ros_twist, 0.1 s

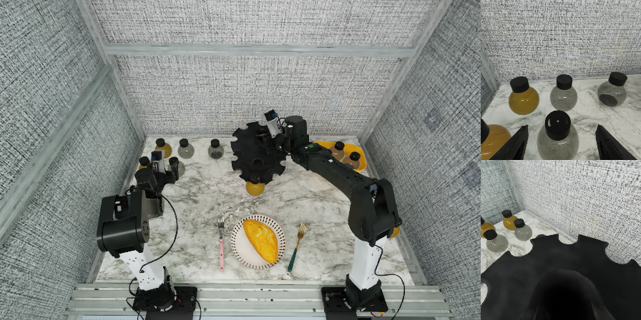R 518 -16 252, 69 61 -39, 66 -75 -1, 38. L 466 359 148, 98 -11 -16, -11 -99 1, 67. Camera -126 66 888, 63 0 -77, 0 -100 0

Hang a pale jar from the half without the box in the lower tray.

right_twist: {linear: {x: 0.000, y: 0.000, z: 0.000}, angular: {x: 0.00, y: 0.00, z: 0.00}}
right_gripper: {position: 0.032}
left_twist: {linear: {x: 0.036, y: 0.012, z: -0.016}, angular: {x: 0.00, y: 0.00, z: 0.00}}
left_gripper: {position: 0.068}
